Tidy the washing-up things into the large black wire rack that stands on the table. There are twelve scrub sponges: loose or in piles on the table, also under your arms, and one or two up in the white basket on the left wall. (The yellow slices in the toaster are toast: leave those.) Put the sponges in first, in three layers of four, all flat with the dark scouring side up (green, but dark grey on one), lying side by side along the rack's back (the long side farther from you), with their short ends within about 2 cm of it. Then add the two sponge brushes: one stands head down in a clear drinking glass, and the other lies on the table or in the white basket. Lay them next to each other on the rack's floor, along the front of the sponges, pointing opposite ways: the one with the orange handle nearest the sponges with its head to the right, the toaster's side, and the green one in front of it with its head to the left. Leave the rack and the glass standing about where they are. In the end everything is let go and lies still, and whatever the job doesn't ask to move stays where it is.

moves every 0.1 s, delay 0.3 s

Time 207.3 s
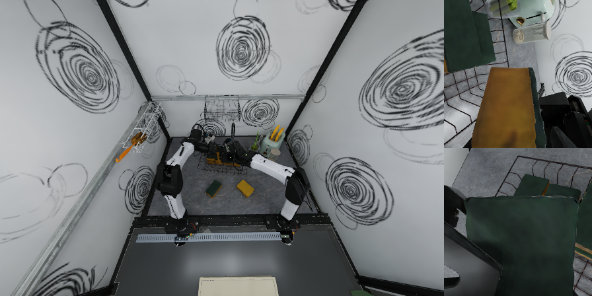C550 R501670374449568552586536537052 L497665379588546509547415478057

R539511524488518485490 L501517445500505519514
R542509527489519486490 L506522440499507520514
R537512512487515486490 L497524455502504521508
R537517502485513485490 L489525463504502522500
R540521499483513483490 L486526465506501523500
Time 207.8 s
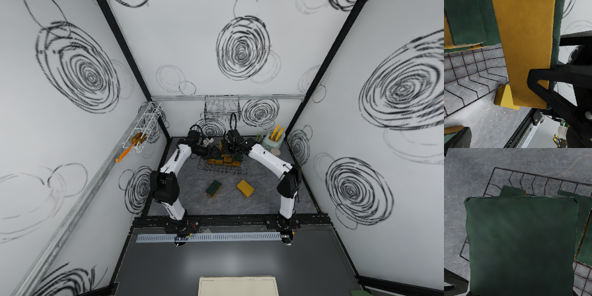C550 R507663384463577552593530522052 L495663366582557507557422472088

R539521498484512484490 L485526468506501521500
R545524497483513483490 L483526466507502522500
R549526494482514482490 L480527468509502523500
R545523491484512484490 L479525473508501521500
R540531494485510486490 L476526474509501521500
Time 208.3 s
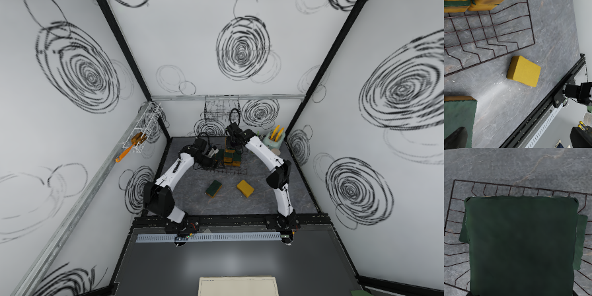C550 R517666393483586547598518503052 L496670348567574504570439463091

R536538495487508487490 L473527475511501522500
R528535498489506490490 L474526479510501520500
R521526495491505492490 L472526480512502521500
R514517493493503495490 L469528482514502522500
R510510490495502496490 L471525487511501519500
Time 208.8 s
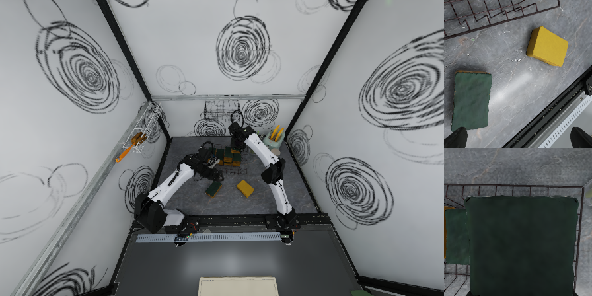C550 R527674396497592540599507491052 L493677335552585507577457454091

R509508489495502496490 L471524490513501518500
R509506489495502496490 L470523495515501518500
R509502490496501497490 L470524495514500517500
R508502490496501497490 L480522503512500513500
R507501491497501498490 L487520513510498509500
